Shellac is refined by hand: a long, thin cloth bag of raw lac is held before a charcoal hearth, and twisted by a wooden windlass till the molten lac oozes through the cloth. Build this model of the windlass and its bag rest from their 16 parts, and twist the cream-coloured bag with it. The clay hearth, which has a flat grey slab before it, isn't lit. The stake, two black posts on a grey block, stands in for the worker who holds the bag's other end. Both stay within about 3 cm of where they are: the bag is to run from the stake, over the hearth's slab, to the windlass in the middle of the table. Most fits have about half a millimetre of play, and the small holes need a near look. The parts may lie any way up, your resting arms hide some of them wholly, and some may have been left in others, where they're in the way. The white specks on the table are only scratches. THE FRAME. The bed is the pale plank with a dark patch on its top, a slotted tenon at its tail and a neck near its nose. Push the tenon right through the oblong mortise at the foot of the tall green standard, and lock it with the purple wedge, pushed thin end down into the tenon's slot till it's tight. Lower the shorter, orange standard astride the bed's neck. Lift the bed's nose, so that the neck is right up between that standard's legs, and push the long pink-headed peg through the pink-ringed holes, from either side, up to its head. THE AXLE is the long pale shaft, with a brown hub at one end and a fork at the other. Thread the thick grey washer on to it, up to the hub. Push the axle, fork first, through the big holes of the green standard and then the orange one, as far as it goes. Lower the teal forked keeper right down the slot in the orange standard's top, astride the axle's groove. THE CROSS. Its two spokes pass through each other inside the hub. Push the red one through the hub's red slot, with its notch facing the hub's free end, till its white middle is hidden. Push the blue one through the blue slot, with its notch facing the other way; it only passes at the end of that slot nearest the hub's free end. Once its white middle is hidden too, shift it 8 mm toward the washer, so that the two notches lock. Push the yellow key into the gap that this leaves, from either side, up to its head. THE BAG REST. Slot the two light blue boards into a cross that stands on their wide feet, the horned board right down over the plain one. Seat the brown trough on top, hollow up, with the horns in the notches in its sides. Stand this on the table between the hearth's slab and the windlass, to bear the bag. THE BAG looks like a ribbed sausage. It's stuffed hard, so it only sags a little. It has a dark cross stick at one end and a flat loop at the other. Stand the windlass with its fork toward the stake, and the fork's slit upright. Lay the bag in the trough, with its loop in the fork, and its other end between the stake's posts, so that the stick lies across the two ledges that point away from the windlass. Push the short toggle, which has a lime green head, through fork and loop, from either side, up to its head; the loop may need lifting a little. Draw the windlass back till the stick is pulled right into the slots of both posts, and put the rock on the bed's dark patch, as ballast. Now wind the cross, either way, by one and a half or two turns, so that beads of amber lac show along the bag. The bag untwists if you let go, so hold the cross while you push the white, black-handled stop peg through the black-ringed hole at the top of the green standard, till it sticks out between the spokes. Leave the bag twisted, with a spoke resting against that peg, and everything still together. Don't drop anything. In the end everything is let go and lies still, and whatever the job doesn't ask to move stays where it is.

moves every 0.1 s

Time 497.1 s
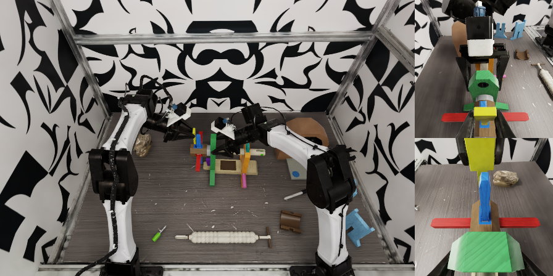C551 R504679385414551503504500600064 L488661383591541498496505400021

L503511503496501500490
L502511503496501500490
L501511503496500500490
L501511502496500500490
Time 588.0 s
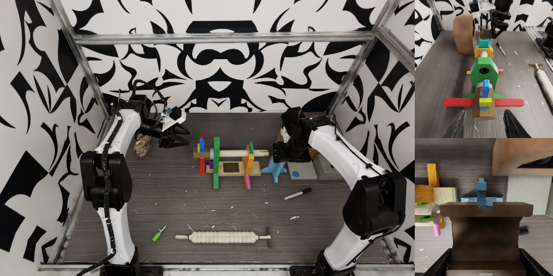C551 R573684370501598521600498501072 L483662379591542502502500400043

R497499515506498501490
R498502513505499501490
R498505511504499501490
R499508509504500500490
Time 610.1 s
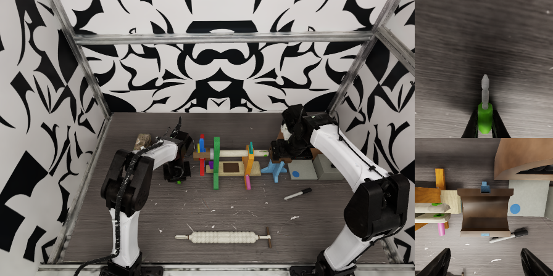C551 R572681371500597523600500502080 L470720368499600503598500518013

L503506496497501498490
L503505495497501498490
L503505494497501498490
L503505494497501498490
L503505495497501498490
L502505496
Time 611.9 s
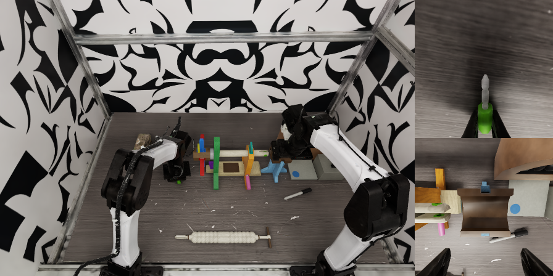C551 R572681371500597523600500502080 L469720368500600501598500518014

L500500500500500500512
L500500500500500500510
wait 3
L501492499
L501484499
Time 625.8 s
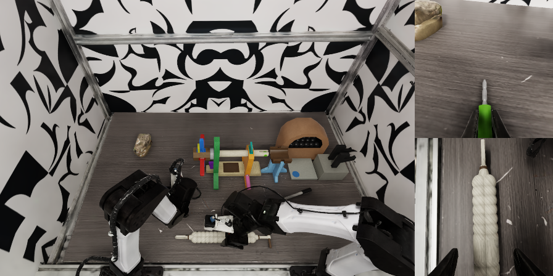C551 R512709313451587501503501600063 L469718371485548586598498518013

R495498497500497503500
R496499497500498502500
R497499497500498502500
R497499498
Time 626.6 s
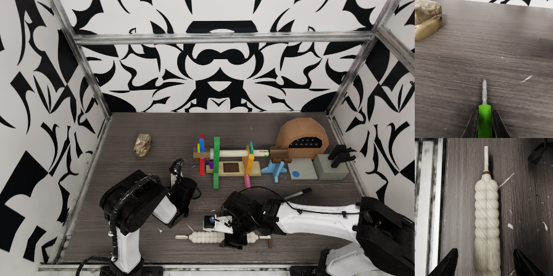C551 R511708312449586500501501600063 L469718371485548586598498518013

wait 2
R498505500500500501500
R496511501501499501500
R492517502501499502500
R490517503502499502500
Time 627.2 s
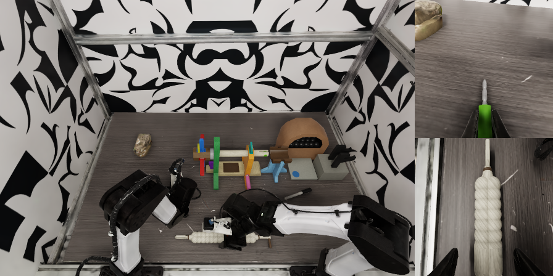C551 R511713312449586499500501600063 L469718371485548586598498518013

R488514504503499503500
R488509505503499504500
R490506505503499504500
R491505505503500503500
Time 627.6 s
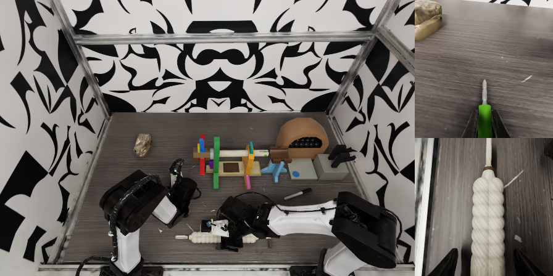C551 R508717312447585500498500600063 L469718371485548586598498518013

R492505504502500502500
R492506503
R493507503
R494505503
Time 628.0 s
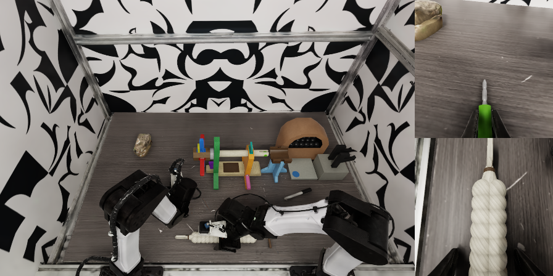C551 R506719312447585499497499600063 L469718371485548586598498518013

R495502503
R497501503
R499501503
R499501503
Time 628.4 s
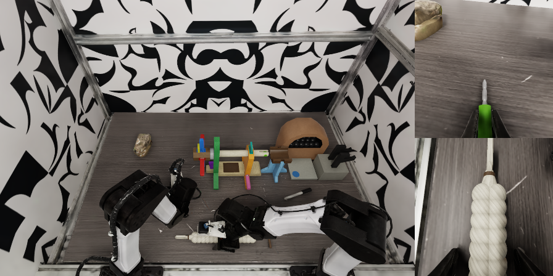C551 R505719312446584500497499600063 L469718371485548586598498518013

R500501503
R500501503
R500501503
R500501503
R500501502
R500501502
hold
R501501501500501500460
R501501500500500500460
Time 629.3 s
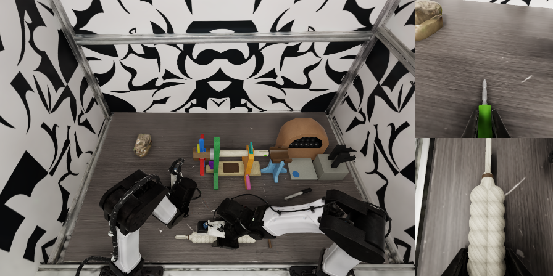C551 R505719313445584500498498600041 L469718371485548586598498518013

R502501501500500500479
R502500500500500500485
R502500500500500499485
R502500499500500500485
R502500500
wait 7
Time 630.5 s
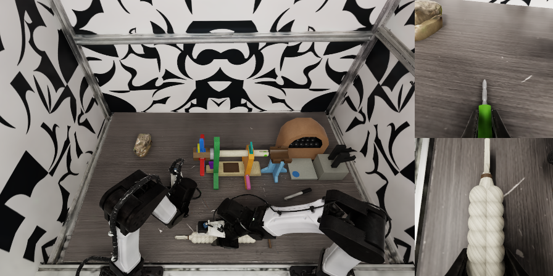C551 R505719313445584500498498600039 L469718371485548586598498518013

hold
hold
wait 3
R501492499 L500492500
R501483499 L500485500
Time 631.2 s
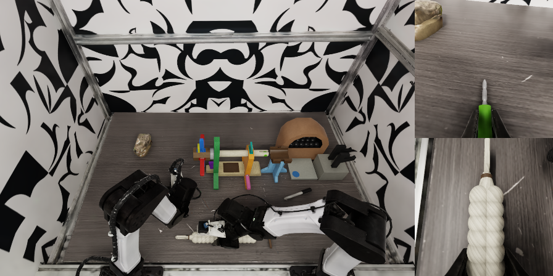C551 R506719313446584501498498600039 L469718371485549586598499518013

R510468507 L503466497
R516453515501500501490 L507449497
R519451524503499504490 L513439496505501497490
R518454527504498506490 L517439496507500496490
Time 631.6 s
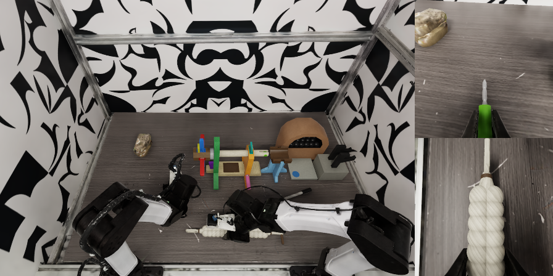C551 R515711317451587503502498600039 L469709366486553584599502515013

R519462525504496506490 L517444495506499497490
R511471516502494506490 L511455498506497498490
R510470516503493507490 L511452499507497497490
R510467519504493508490 L512448498508497496490
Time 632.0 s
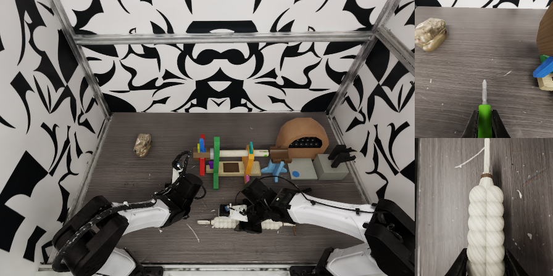C551 R526708322453588503503498600039 L473701362487555582599505512013

R515463525505494509490 L517440496510497495490
R507464522505494509490 L515444500511496494490
R507464521505493509490 L517448500510496495490
R511465521505493508490 L519451499509496495490
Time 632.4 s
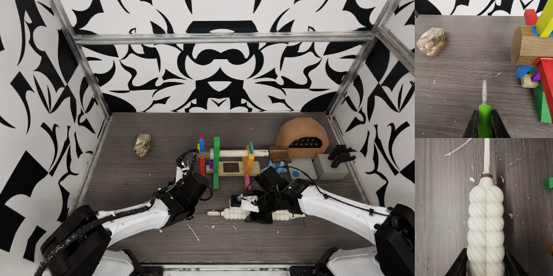C551 R534704329453588504503497600039 L478692358488554583599505511013

R517463525505494508490 L526447497510497494490
R511465521506494509490 L522449500510496493490
R510465520506493509490 L524454502510496493490
R513466521506492508490 L528459502510496494490
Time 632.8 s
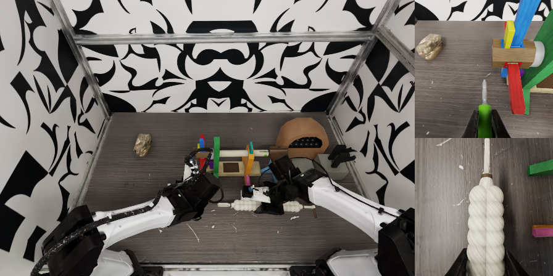C551 R543699335452588505503496600039 L486684355490554584599505509013

R518463526506493508490 L537461502510497494490
R512467523507494508490 L531466504510497493490
R512471520505493507490 L531469506510497493490
R515473519504493506490 L534472507510497493490
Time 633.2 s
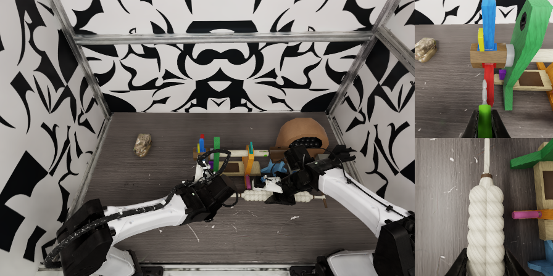C551 R552693341451587507502493600039 L495682354491553584600506507013

R520470525504494507490 L544472507510498492490
R514472522506494507490 L537473507510498492490
R514473520505493507490 L536473507510497491490
R516473521505493506490 L538473508510497491490
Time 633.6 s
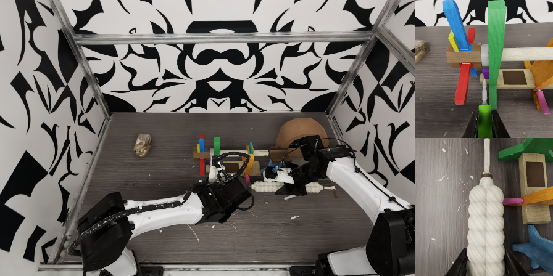C551 R561689347451587508501491600039 L506681353492552585600506505013

R521470526505494507490 L547473508510498491490
R516473522506495506490 L538474507509498491490
R515473520505495506490 L537474506509498492490
R517473520504495506490 L538474506509498492490
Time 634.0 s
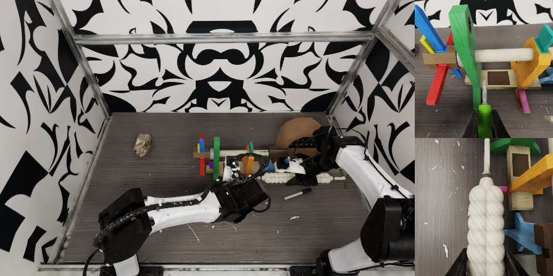C551 R570684354451586510500489599039 L517681353494551586600506503013

R522471525505495507490 L546474506510498492490
R518475522505496506490 L538476506509498492490
R516475520505495506490 L536477506509498492490
R517474520504495506490 L538477507509498492490
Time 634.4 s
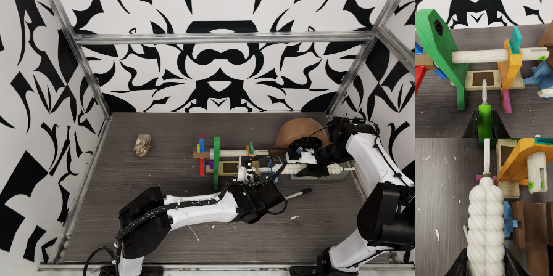C551 R579680361450586511499487599039 L528681353496550587600506502013

R522471526505496507490 L546477507509499491490
R517476521505497506490 L538478506508499492490
R508480525504497506490 L535484509508498492490
R500482531503497506490 L535489514508498492490
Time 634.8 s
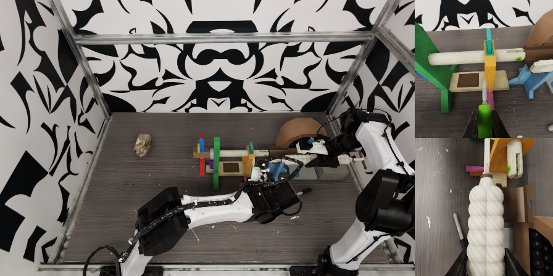C551 R587676368450586512499485599039 L539682354498549587600505500013

R500482540503497506490 L539492517508498492490
R498485534503498506490 L533491514508498492490
R495490522502498507490 L529489515508498492490
R491493513502499507490 L525486515508498491490
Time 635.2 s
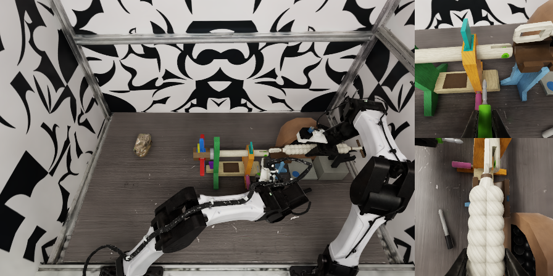C551 R589676378450586512498484599039 L546687357497549587600506500013

R491493512502499506490 L525486516508498491490
R491493514503499506490 L522486515508498491490
R491493515504499506490 L521485514508498491490
R491492513504499506490 L519483513508498491490
